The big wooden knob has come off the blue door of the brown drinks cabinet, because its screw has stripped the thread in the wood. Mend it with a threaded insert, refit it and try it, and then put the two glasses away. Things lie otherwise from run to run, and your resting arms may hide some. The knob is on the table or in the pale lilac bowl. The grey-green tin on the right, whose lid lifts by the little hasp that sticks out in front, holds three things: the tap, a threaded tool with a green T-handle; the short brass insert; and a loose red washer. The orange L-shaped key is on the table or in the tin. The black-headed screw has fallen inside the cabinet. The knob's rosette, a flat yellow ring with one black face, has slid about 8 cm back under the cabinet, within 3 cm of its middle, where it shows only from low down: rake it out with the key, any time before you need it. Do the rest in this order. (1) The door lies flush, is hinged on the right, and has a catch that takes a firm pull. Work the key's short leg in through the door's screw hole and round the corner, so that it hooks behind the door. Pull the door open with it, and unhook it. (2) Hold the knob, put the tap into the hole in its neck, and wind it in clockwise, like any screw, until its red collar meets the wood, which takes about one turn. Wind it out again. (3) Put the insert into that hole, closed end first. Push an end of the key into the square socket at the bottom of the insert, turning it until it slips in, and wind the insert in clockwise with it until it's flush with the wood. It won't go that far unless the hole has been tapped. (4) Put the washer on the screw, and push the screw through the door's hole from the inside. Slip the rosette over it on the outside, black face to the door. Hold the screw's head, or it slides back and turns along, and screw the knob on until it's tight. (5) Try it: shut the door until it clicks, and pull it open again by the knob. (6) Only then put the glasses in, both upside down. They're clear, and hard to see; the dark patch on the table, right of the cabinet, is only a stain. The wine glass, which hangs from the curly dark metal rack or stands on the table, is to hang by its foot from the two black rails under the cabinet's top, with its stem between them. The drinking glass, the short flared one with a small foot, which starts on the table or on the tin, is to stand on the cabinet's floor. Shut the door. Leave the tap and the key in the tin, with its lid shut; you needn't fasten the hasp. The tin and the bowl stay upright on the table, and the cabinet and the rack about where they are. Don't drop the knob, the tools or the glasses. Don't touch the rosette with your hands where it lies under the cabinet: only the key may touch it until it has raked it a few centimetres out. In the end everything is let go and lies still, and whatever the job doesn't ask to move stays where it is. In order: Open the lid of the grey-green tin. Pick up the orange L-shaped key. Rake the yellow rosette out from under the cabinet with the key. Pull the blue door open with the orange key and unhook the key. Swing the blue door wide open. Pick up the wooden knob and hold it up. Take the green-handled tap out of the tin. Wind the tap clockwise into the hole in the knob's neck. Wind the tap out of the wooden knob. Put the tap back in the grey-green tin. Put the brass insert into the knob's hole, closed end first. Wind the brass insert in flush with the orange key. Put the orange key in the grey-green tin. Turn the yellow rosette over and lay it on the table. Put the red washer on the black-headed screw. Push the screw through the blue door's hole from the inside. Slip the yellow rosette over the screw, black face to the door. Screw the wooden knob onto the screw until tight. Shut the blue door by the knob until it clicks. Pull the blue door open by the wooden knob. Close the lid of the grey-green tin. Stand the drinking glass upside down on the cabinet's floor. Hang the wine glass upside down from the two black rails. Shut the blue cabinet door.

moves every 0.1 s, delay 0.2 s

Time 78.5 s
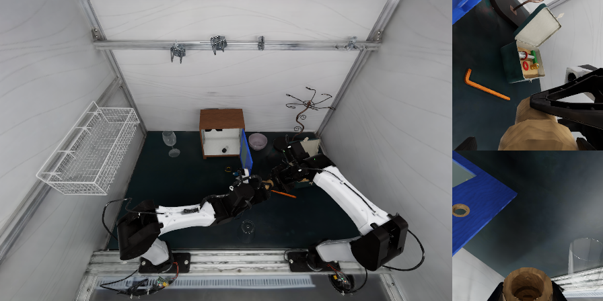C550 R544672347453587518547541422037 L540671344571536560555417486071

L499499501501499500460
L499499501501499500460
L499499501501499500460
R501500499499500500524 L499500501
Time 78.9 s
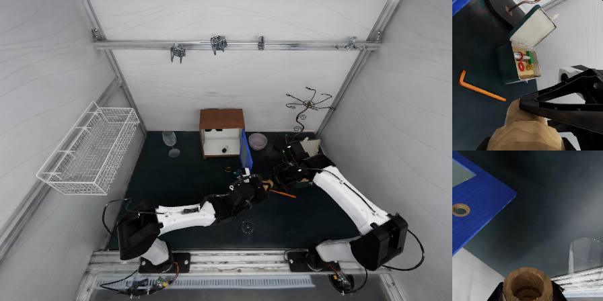C550 R544672347453586518547541422037 L541670344572535560553417485054

R501500499499500500524
R504499496498499499522
R506498493498499499500
R513488489496497497500 L501499499
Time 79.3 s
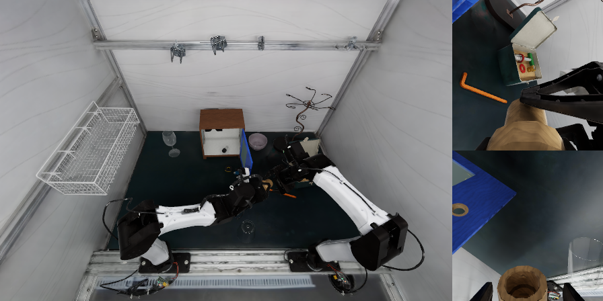C550 R544672347453587517547541422059 L540670345571535562554418484054

R520479487495495496500
R530468490502485493500
R536466491509475490500
R541482501517459485464
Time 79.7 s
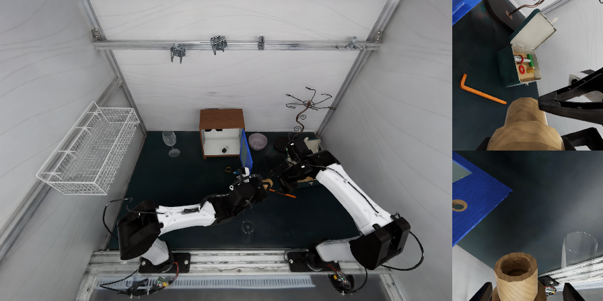C550 R548667345454588514549538422059 L541669345571534562554417484054

R543497510522446481464
R545515519523439479481 L487495490493502492490
R545523525524434478500 L473489481486503484490
R545525531525432479500 L456478474477505471490
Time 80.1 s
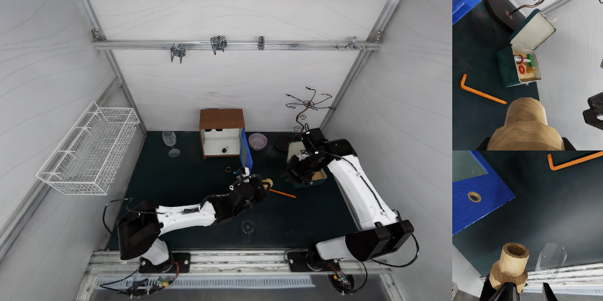C550 R559659348460590515576542450025 L540670345571534562554417484054

R544525536526430480500 L450462472470506459490
R545527538523428481500 L447460471465508453490
R546530539521427482500 L448466468461511452490
R546532539518426484500 L449467470465514459490
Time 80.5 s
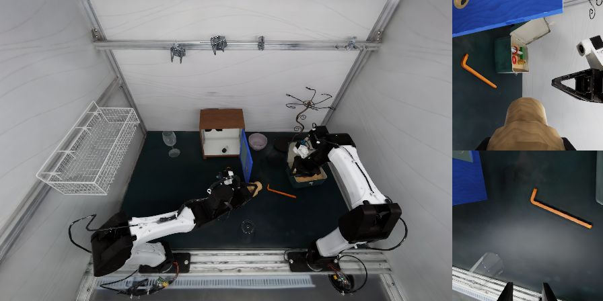C550 R573668358469594511595530511024 L525665340579527555530405503054

R547534538516426485500 L450463473470514464490
R547534535513426489500 L459466486482509475490
R547536532509426491500 L467479495489504485490
R546536532507428494500 L485497497492504495490
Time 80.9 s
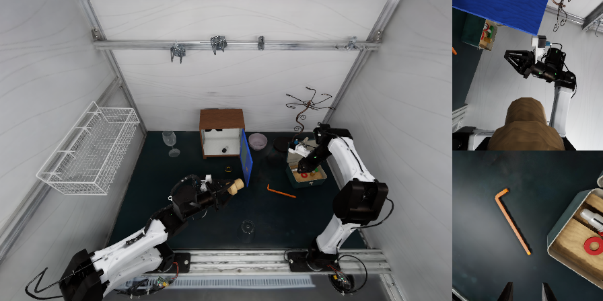C550 R587678370476597506569513572024 L505652336588504548488405529054

R544537531504431496500 L496507495493505499490
R538532526502446499500 L502509493494505500490
R533526520500460501500 L502508493495504501490
R527522515499476501500 L501507495496503501490
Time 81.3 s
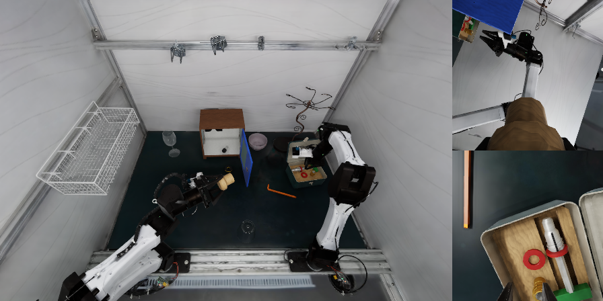C550 R602690384480598500512502599024 L499647337588497548479408533054

R524521515499488500500 L501507496496502501490
R517520508497494500500 L501506497497502501490
R513520503495497501500 L501504498
R508513498495498501500 L500503499
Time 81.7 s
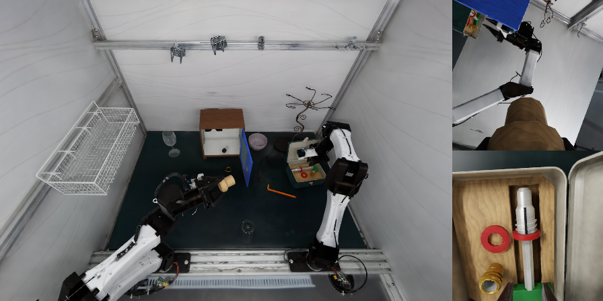C550 R611697394481598501489497599024 L499648336589499546481409536054

R505507496497499501500
R503504493497499501500
R502504492496499501500
R502504492496500501500
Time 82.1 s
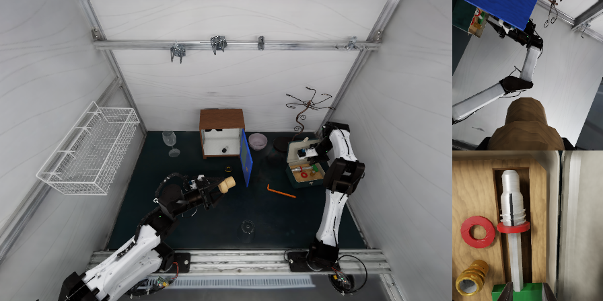C550 R613700396481598501487497599024 L499649335590501545482409538054

R503504492496500501500
R503504492496500501500
R502504492497500501500
R501503494
R499503495
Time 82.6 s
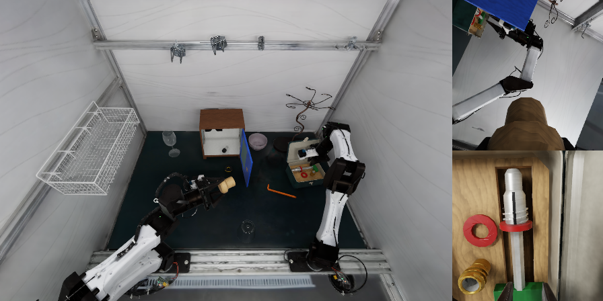C550 R613700396481598500487498599024 L499649335590501545482409538054

R499501497
R499501498
hold
hold
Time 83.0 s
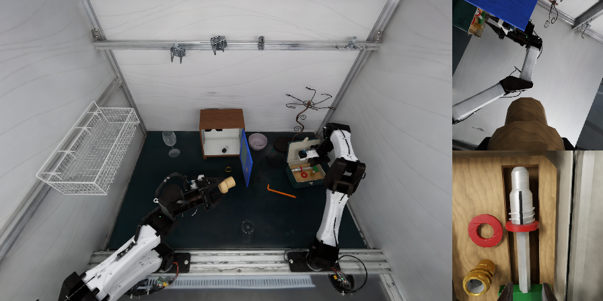C550 R614701395480598498487499599024 L499649335590501545482409538054

hold
R501510500
R502521501501500499500
R503523502
R504514507505500498500
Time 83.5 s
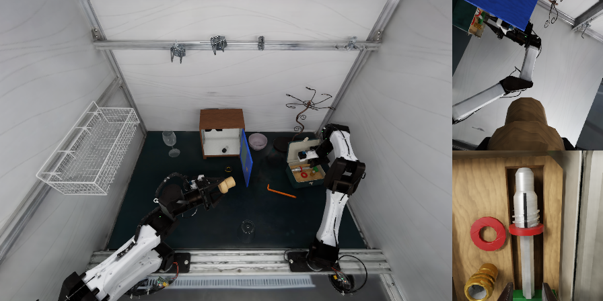C550 R613704393479598495487502599024 L499649335590501545482409538054

R504506507505501498500
R505504508505501498500
R505504508504500498500
R504504508503500498500
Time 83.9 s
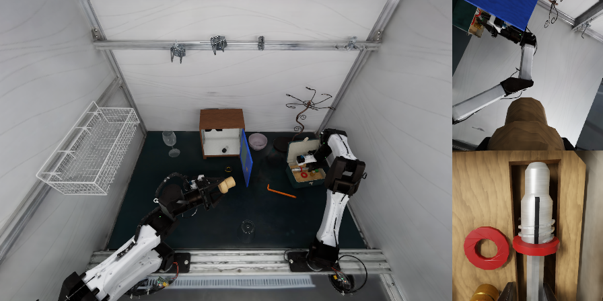C550 R613709392479598494487503599024 L499649335590501545482409538054

R504504508503500498500
R505504508503501498500
R505504508503501498500
R505504508503501498500
R504504508503500498500
R504504508503500498500
R504503507503500499476
R504503507503501499476
R503504505502500499489
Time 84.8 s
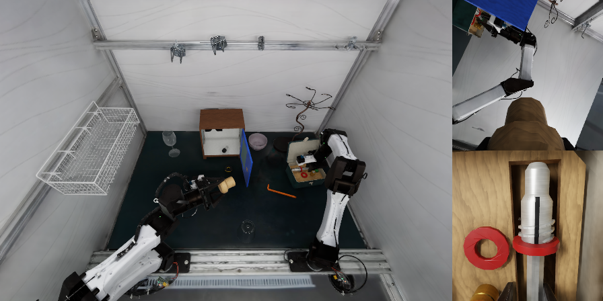C550 R613709392479598495487502599018 L499649335590501545482409538054

R501501499499500500489
R500501498499500500489
R497483494497500501490
R494466489496500501490
R490459487497501501490
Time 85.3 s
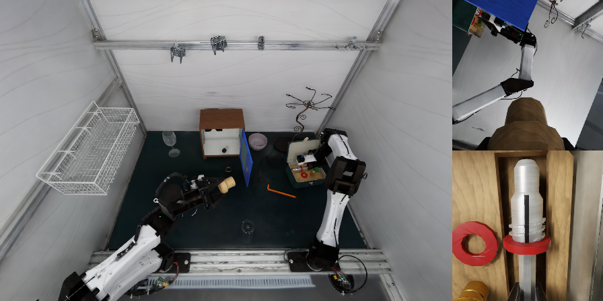C550 R614709394480598498487499599012 L499649335590501545482409538054

R483458481497501502490
R476459479503500501490
R470452478510499499490
R459440487525495498490
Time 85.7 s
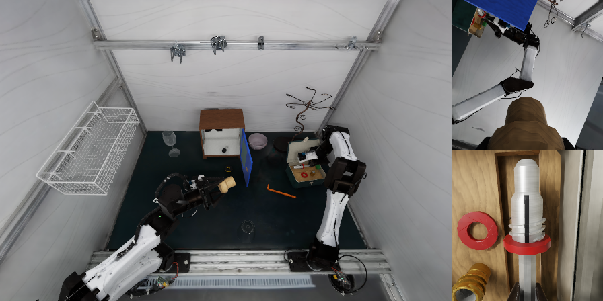C550 R614704394482598499488499599012 L499649335590501545482409538054

R454433502538492497490
R450430508548490498490
R447429510553488500490
R444428505557487504490
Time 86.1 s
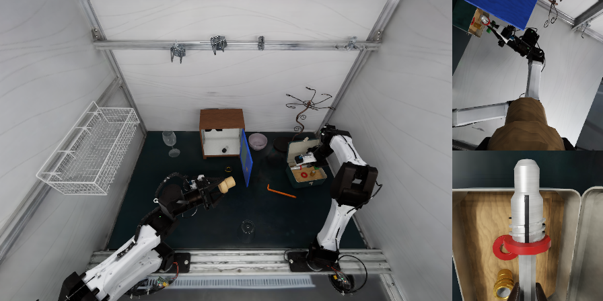C550 R604692388487598518482480596012 L499649335590501545482409538054

R441425500559485507490
R439421491562484512490
R437416484563482516490
R439415475562483520490
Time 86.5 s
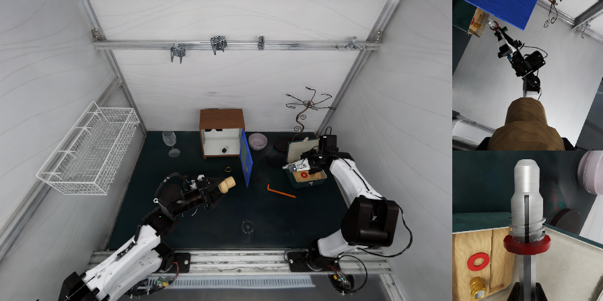C550 R589679383483578560470438573012 L499649335590501545482409538054

R440413469561484523490
R440414465557485528490
R440415461553486531490
R439422464545487534490
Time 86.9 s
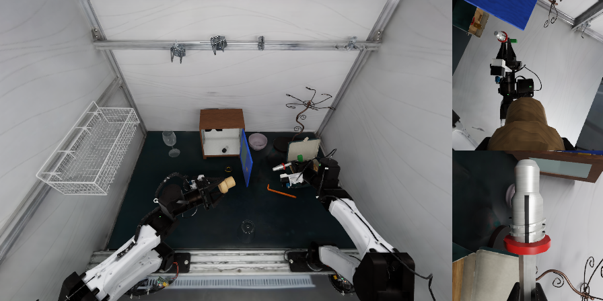C550 R572667372464535587475407527012 L499649335590501545482409538054

R441429465539489536490
R442450472527491530490
R444470477517494524490
R458468478514497517490
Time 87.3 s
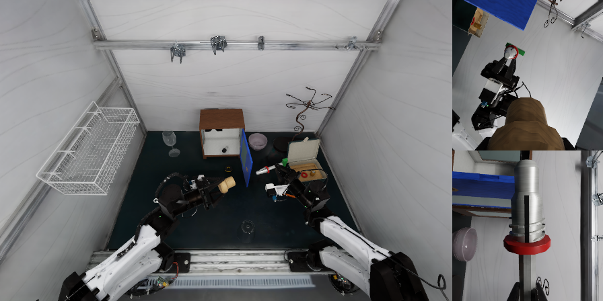C550 R549658362445494583498400492012 L499649335590501545482409538054

R471459477513499514490
R486455479513501513490
R491461483510500511490
R497467489509500509490
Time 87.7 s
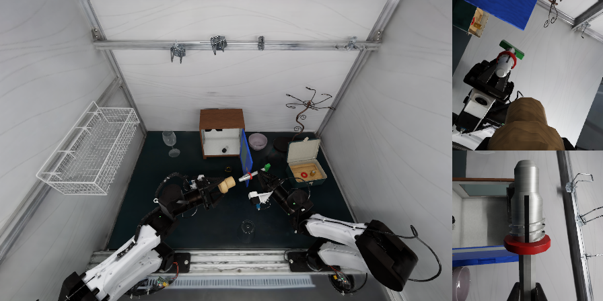C550 R532658356439484578508401486012 L499649335590501545482409538054

R500471493507500507490
R501473495507500506490
R500475495506499506490
R500475494506499506490
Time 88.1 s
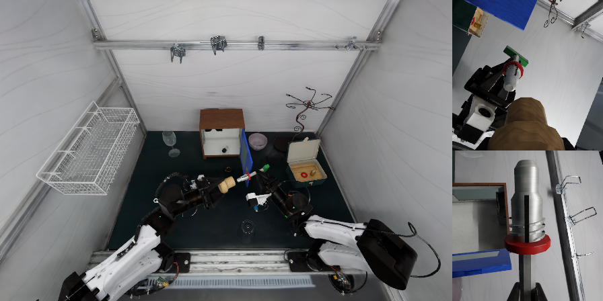C550 R530655354440479578511402482012 L499649335590501545482409538054

R500475494506499506490
R499476495505499505490
R500480496505499504490
R500488498503500503490
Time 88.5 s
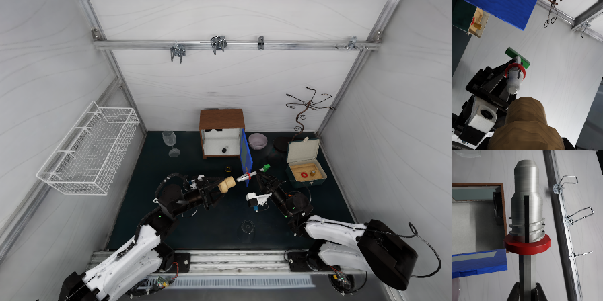C550 R530653353441477577513403481012 L499649335590501545482409538054

R500498499
R499503500
R499503501
R499504501
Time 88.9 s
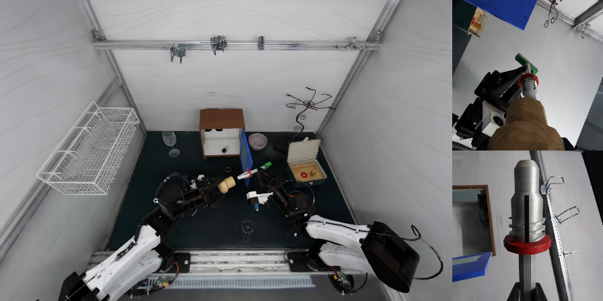C550 R530648352441471576517404477012 L499649335590501545482409538054

R499503501
R499504501
R499504501
R499503501
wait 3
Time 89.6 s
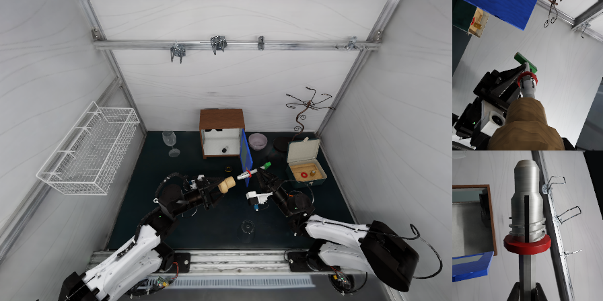C550 R530648352441472576516404477012 L499649335590501545482409538054

R498500499
R496500498500502500490
R492502496500501500490
R490503495500500500490
R495500497
R499497499
R502495500
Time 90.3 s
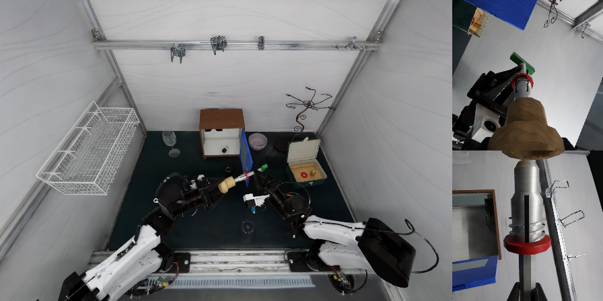C550 R527651351440474576515404479012 L499649335590501545482409538054

R502495500
R501496500
R501497500
R501497500
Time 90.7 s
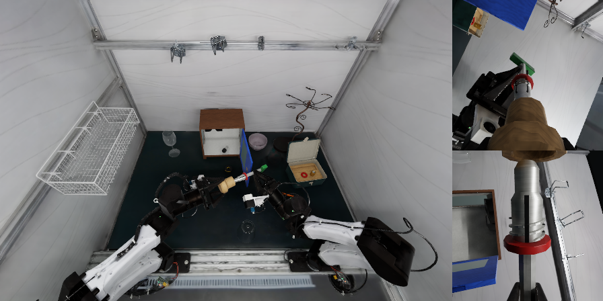C550 R527650350441473576516404478012 L499649335590501545482409538054

R500497500
R499497500500501501490
R498497500500503501490
R490497496500503501490
R484499494500503501490
